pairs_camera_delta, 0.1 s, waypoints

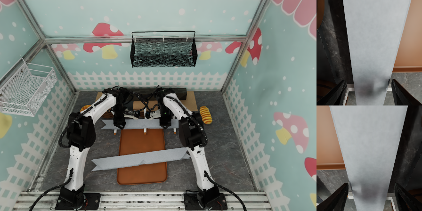R 41 102 990, 1 64 77, -2 -77 64, 77. L -222 102 985, -1 63 77, 3 77 -63, 77. Camera 894, 0 -63 -78

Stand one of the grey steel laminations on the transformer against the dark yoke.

R: position x=+0 y=-2 z=-3 rotation rx=+0.4 ry=+0.0 rz=-0.1 grip=+1 | L: position x=+0 y=+2 z=-2 rotation rx=-0.7 ry=-0.1 rz=+0.3 grip=+1
